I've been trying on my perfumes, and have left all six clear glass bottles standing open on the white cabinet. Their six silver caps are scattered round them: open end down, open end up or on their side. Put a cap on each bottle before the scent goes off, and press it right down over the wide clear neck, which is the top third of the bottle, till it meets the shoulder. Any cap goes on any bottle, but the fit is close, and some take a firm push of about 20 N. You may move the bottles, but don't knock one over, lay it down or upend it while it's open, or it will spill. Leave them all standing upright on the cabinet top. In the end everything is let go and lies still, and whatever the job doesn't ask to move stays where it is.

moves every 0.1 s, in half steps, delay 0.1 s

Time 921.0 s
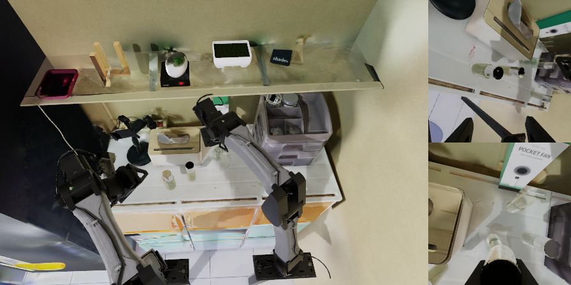C557 R501684378501585552593481530032 L442672328539573556569436535057

R492520495492448457490
R490520495494450457490
R490520495494450457490
R490520495494450457490
R492518497492450459490
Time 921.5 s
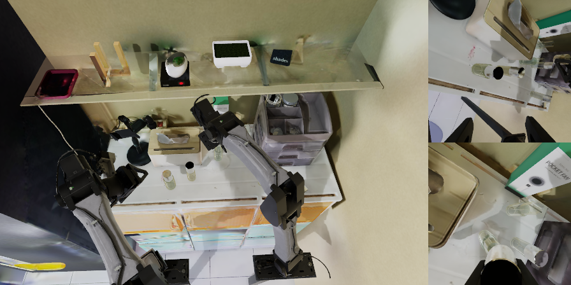C557 R500684377502586552579467552032 L442672328539573556569436535057

R492520495492450459490
R492520495492450459490
R491522493492448457490
R489520493492448457490
R488520495492448457490
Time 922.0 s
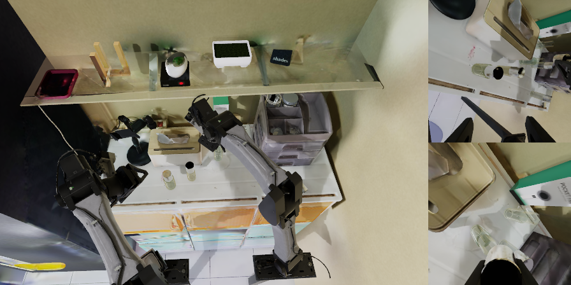C557 R499683376502586552554456571032 L442672328539573556569436535057

R490520495492450459490
R493522493494450459490
R493522493494450459490
R491522493494450459490
R488524497495458471490
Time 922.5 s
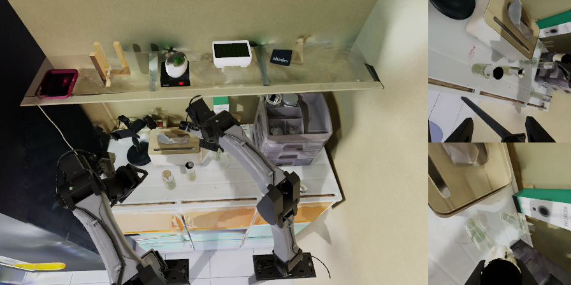C557 R498683376503585552521449583032 L442672328539573556569436535057

R486524503496466483490
R490534503493480491490
R494544501492490497490
R492540501492494499490
R496534502494498499490
